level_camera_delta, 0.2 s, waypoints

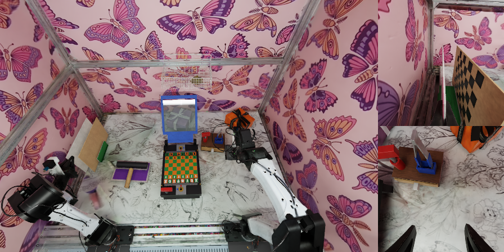R 212 711 413, -1 82 57, 100 0 2, 60. L -586 738 390, -1 -3 100, 100 -6 1, 2. Camera 888, 0 78 63, 100 1 0

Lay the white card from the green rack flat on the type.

R500500500 L502493500499500499498
